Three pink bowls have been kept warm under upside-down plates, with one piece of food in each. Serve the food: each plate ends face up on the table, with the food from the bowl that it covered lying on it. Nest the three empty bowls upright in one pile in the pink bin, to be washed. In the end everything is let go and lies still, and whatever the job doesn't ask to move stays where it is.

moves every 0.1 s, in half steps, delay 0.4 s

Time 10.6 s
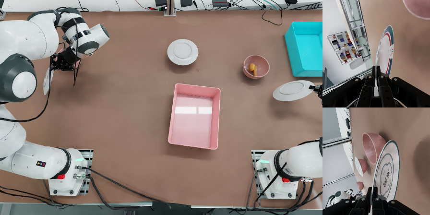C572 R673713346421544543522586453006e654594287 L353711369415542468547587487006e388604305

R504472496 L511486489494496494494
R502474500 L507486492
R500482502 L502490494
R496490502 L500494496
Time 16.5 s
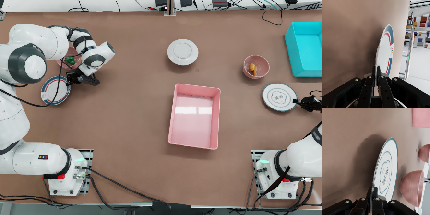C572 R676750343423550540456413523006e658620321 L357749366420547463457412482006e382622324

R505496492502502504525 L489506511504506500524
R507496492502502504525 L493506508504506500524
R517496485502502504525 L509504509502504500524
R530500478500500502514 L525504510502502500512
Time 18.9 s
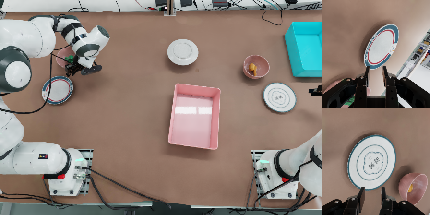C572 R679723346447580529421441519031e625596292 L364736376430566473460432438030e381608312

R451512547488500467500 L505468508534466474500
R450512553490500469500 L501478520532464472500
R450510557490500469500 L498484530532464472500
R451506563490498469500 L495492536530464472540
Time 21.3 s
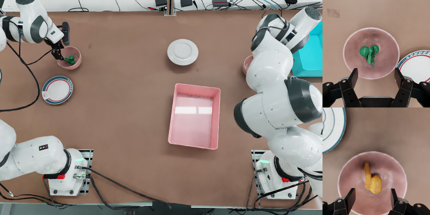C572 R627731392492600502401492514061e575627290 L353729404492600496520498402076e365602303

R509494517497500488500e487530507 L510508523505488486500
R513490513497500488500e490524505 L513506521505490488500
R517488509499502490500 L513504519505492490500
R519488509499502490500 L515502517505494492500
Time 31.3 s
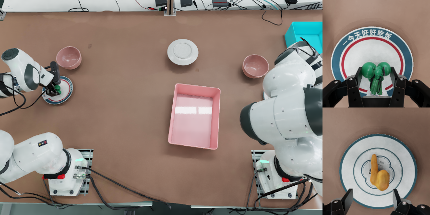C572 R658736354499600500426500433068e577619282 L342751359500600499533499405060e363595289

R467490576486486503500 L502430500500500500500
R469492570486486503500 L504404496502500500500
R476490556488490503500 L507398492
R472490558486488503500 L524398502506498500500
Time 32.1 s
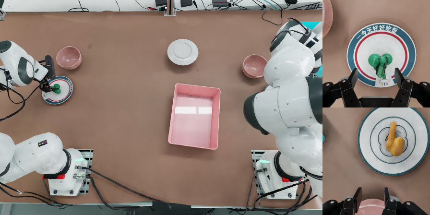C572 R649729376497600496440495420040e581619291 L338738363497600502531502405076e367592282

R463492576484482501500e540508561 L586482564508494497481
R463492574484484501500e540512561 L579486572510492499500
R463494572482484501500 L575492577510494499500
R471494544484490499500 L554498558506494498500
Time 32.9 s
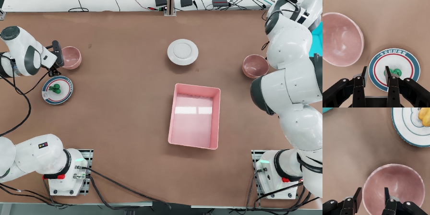C572 R638727403493599491457489411040e590622307 L355728379495599512531513406039e373591279

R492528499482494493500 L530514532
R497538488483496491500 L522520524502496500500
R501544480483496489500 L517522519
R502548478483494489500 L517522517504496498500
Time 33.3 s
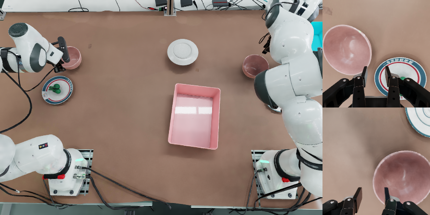C572 R634726410490599491462487409040e594624311 L359729385494599515532516406039e372592283

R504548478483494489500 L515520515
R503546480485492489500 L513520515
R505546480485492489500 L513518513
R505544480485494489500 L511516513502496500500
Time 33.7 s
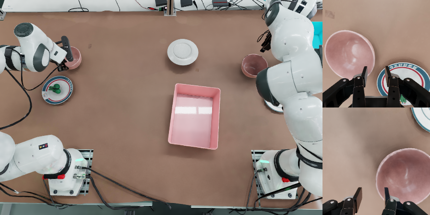C572 R633728411488599490463486408040e595624313 L360731387493599515532517407039e371593286

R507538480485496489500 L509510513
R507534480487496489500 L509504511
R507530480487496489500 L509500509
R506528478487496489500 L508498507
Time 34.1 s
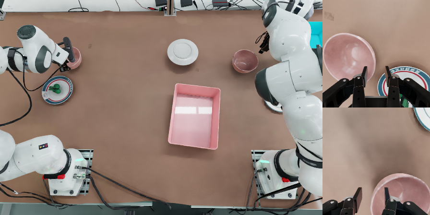C572 R632731411489599488465485408040e595626314 L361734389494598517532518407039e370594289

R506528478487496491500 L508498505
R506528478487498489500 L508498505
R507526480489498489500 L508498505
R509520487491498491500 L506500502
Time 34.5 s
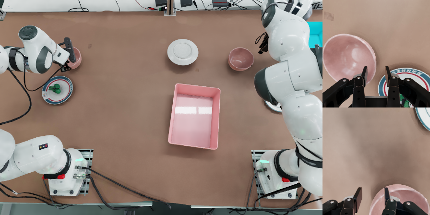C572 R632731412489599488465485407040e595627315 L361735389494598517532518407039e369595290

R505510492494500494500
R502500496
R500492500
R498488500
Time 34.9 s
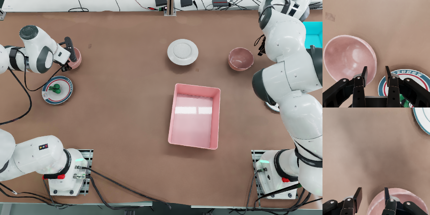C572 R632734410492598484467482407040e594629316 L362735390494598517533518407039e370595290

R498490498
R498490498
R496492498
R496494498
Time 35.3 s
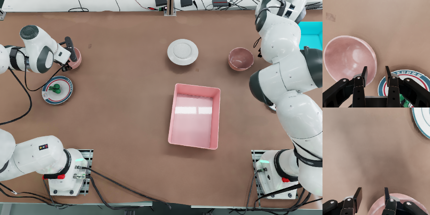C572 R633736409495598482467481408040e593631317 L362735390494598517533518408039e370595290

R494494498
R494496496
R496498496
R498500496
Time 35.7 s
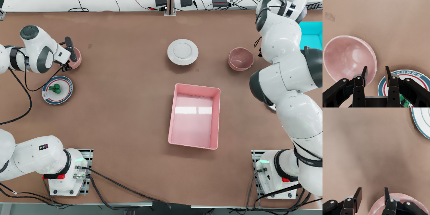C572 R633735409495598482466481408040e593631317 L362735390494598517533518407039e370595290

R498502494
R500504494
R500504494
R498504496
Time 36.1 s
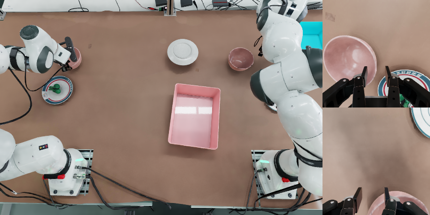C572 R633734410494598482466481408040e594630316 L362735390494598517533518407039e370595290

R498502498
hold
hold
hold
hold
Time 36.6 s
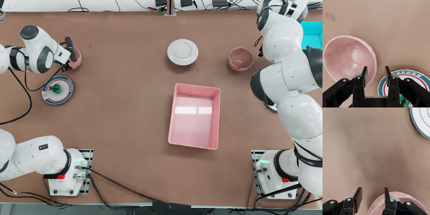C572 R633735409494598482466481408040e594630316 L362735390494598517533518407039e370595290

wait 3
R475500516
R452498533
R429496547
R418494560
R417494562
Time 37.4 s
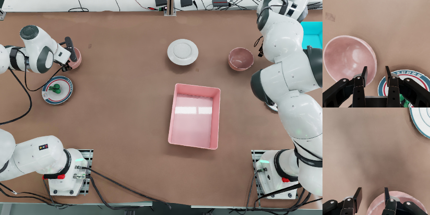C572 R632735409493598482466481408040e594630316 L362735390494598517533518407039e370595290

R426498561
R448506549
R471516538494500496500
R494530528494500496500
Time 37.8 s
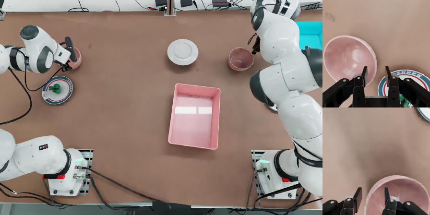C572 R620733415493598484466482408040e593630316 L362735390494598517533518407039e370595290

R505540518494500496500
R507554513494500496500
R505564508494500496500
R503566510
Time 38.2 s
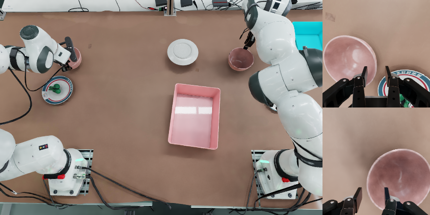C572 R612731419492598485466483407040e593631316 L362735390494598517533518407039e370595290

R503568512e498542524
R503558516e500538522
R505548516
R509534515
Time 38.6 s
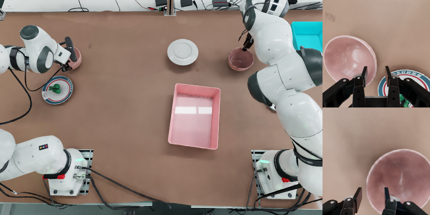C572 R612736418493598482466481408040e593634318 L362735390494598517533518407039e370595290

R511526515
R509524515
R509524515
R509524515500502500460
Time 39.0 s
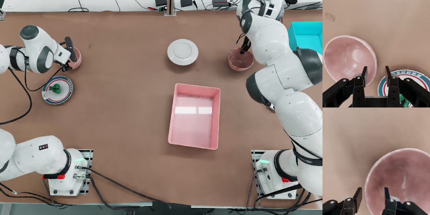C572 R611741418493598482467481408040e592635319 L362735390494598517533518407039e370595290

R507524515500502500460
R503520514500502500461
R497512514502500500476
R493498510502500500491
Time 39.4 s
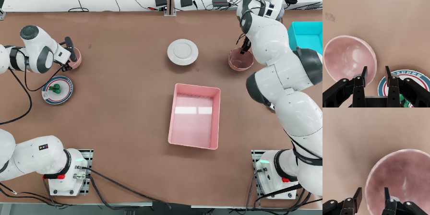C572 R612742418494598482466481408040e593636319 L362735390494598517533518407039e370595290

R494484504500500502493
R491446491500496502493
R487406483500492502493
R482374475500488502493
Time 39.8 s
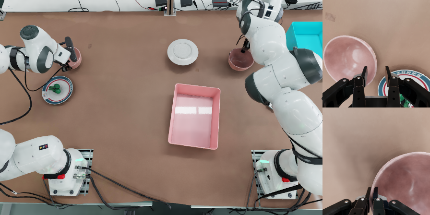C572 R613744420494598482466481408007e593638321 L362735390494598517533518407039e370595290

R477354462498484502493
R471358452498482502493
R470370446496480502493
R462392441496480502493
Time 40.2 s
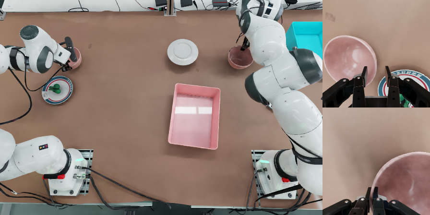C572 R612740421495598483467482407007e593637320 L362735390494598517533518407039e370595290

R456408439496480500493
R444428436496480500493e498436442
R437442433496480500493e494440441
R429458433494480500493
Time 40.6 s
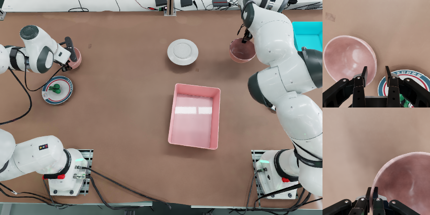C572 R606722420495599484473484405007e592630315 L362735390494598517533518407039e370595290

R425470431494482502493
R425480431494484502493
R423486432494484500493
R425486431494486500493
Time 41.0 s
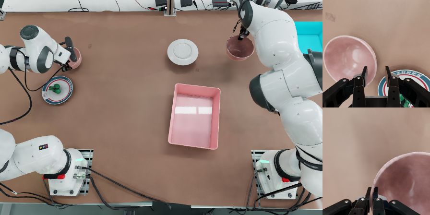C572 R595712417497599485483485403007e590625309 L362735390494598517533518407039e370595290

R425486431494486500493
R427484431496484500493
R429482429496484500493
R433482425496484500493
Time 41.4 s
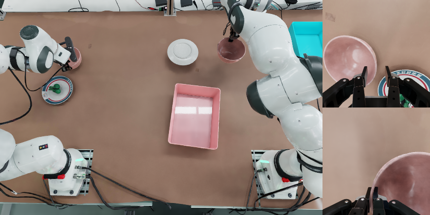C572 R583712412499599485490485402007e586624305 L362735390494598517533518407039e370595290

R435482421496484500493e508450448
R440484416496486500493e510446443
R442484412496486502493
R449484402496486502493
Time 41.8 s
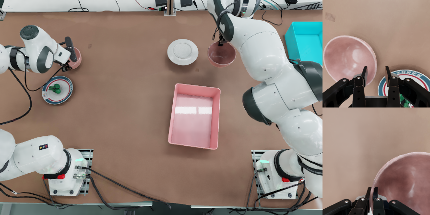C572 R567712406500599484499484401007e583624300 L362735390494598517533518407039e370595290

R453486396496484502493
R460488391498484502493
R464488387498484502493
R472488384496484502493
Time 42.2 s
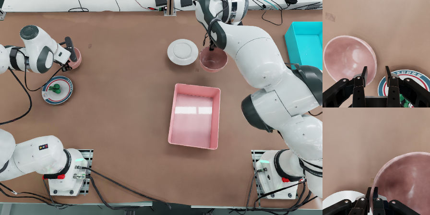C572 R557712399502599484505484401007e581622295 L362735390494598517533518407039e370595290

R478488382496484500493
R486488383496484500493
R490490381496484500493
R494492379496484500493
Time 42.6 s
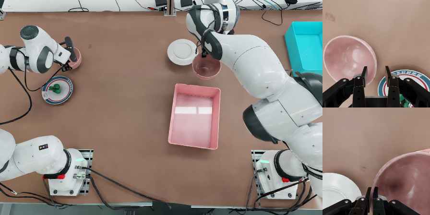C572 R546712387503599484513484402007e580618286 L362735390494598517533518407039e370595290

R497492377494484500493e561428436
R497494375494484500493e566428442
R497494375494484502493
R497494373494482504493
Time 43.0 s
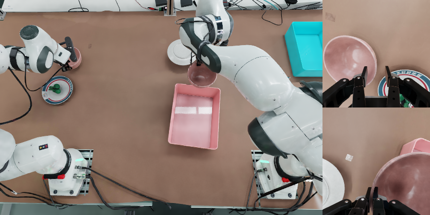C572 R539711374505599485521484403007e581613277 L362735390494598517533518407039e370595290

R497496373494482502493
R499496374494482502493
R501498376494482502493
R511500405494486502493
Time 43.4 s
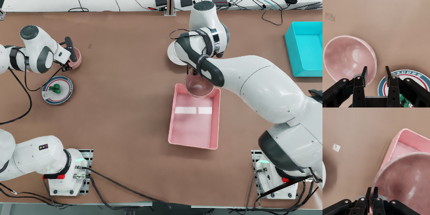C572 R534711361506599485527484405007e584608269 L362735390494598517533518407039e370595290

R512504411492486499493
R516506419492488499493
R515508423492488499493
R517506433494490500493
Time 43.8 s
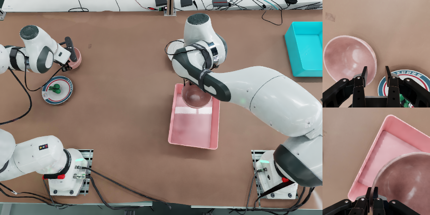C572 R529710347507599486534484407007e588604263 L362735390494598517533518407039e370595290

R520512441494492500493
R523518452494494500493
R527520458494494500493
R525522460494494500493
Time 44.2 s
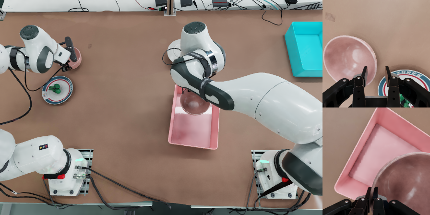C572 R527711340508599485537483409007e590603260 L362735390494598517533518407039e370595290

R521522457494494502493
R517524457494494502493
R515524455494494502493
R515520457494494502493
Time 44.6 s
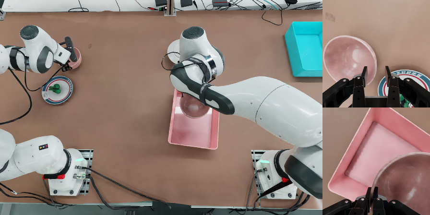C572 R528713338508599485538483409007e591602259 L362735390494598517533518407039e370595290

R515514459494494502493
R515510463494496502493
R514508465494496502493
R514508465494496502493
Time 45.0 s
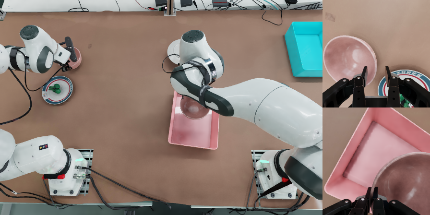C572 R528716337509599486538483409007e590602259 L362735390494598517533518407039e370595290

R514508465494496502493
R512506467494496504493e533478510
R510500475494496504493e533478512
R509494485496498504493
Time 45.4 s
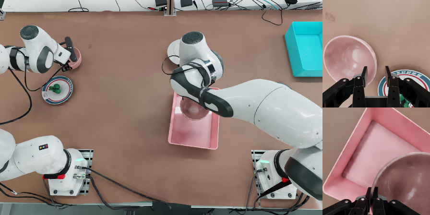C572 R528716337509599486538483409007e591602259 L362735390494598517533518407039e370595290

R506490494
R502490500
R500496504
R500500506
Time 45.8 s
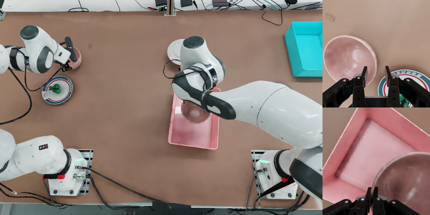C572 R529718332508598483540481410007e593601259 L362735390494598517533518407039e370595290

R500506506
R500506506
R499506508
R501506508
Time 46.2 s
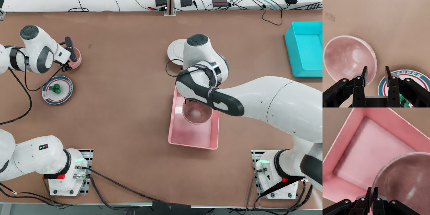C572 R530716332506598482540481411007e596599261 L362735390494598517533518407039e370595290

R501504510
R501504510
R501504508
R501504508
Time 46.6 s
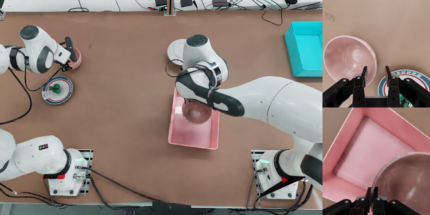C572 R530716331506598482540481410007e596599261 L362735390494598517533518407039e370595290

R499500508
R498498506
R496496504
R496494502
R496496500
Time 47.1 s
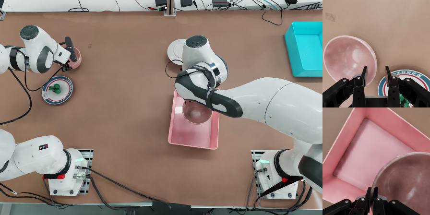C572 R530717332508598483540481410007e595599260 L362735390494598517533518407039e370595290

R498496498
R498498496
R500500496
R500500494
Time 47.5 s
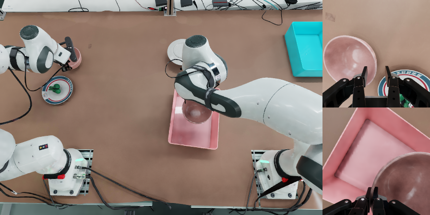C572 R530717333508598484540482410007e595600260 L362735390494598517533518407039e370595290

R500500494
R500500496
hold
hold
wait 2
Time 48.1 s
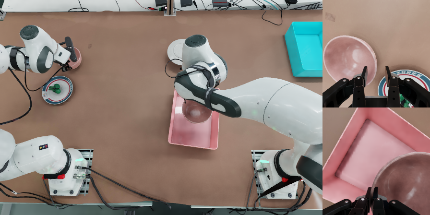C572 R530717333508598483540482410007e595600260 L362735390494598517533518407039e369595291

R498526498 L498520506
R498550498 L495540510
R498576500 L495550512
R502594504 L493554514
R503604508 L495544516
R505606508 L497530518
R505592508 L499516520
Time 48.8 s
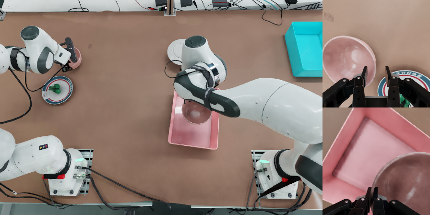C572 R529719332508598482540480410007e593601260 L362737390494598517533518407039e369596292

R505576508 L501506520
R504556506 L501502518
R502540506 L501502516
R500524506 L501502516502496502460
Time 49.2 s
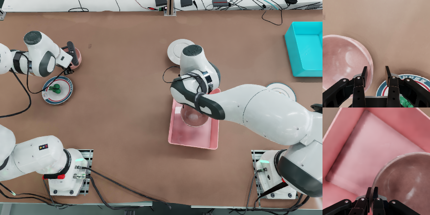C572 R529732331508598481540479411007e586606261 L361744389495599516532517407039e367598296

R500516506 L501502514502496502460
R500512506 L501502514502498502463
R500510506 L501504510500498502478
R500510506 L500496504500500500493
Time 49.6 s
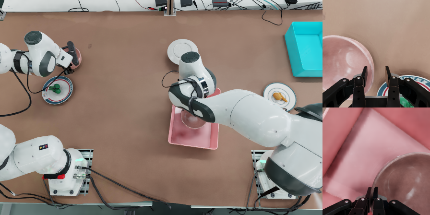C572 R530741332510598482540479411007e581610261 L361744390495598517533517407037e367599297

R500508506 L500490500500500500493
R500508506 L504460494498504500493
R502508504 L511430491498510500493
R504508500 L515408487498514500493
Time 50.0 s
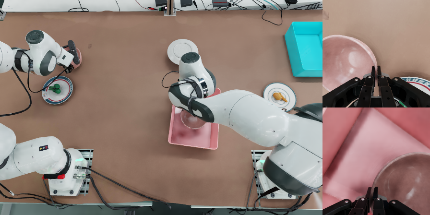C572 R530742332509598482540479411007e581610261 L362744392493598517533519408007e367599298

R506504498500500500529 L518388479496516500493
R504500498500500500529 L518378469496516500493
R500498498500500500529 L516392467496516500493
R498486500500500500518 L523396461496518500493
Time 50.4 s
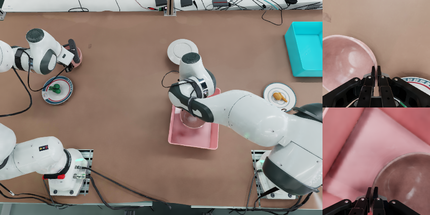C572 R529743333508598483540481410007e581611261 L363740393494598518531519407007e368598295

R498474502500500500506 L531404456496520500493
R495442508 L546412447496522498493
R493410514e543462509 L558418442496524498493
R493384508e560448508 L569434435496524498493
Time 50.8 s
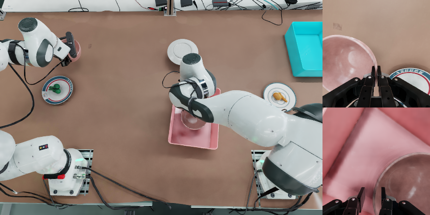C572 R530743332508598483540481410036e581611261 L366725393494598517523518404007e372593286

R498372498 L577448431496522498493
R503388488 L565464436496518498493
R514412503496494506520 L569476435496518498493
R525434522495486516520 L573482433496520496493
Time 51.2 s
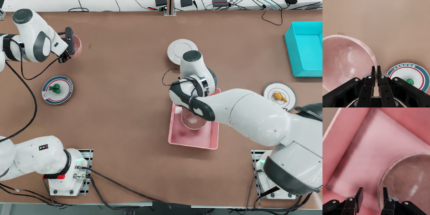C572 R529737336507599484541483410036e583608261 L372715390495599516513517402007e376590277

R535448539494478522520 L583486430496524496493
R543454549496474526507 L589488426496526496493
R543456551496474532500 L590488424496526498493
R537454549496474534500 L588488424498524498493
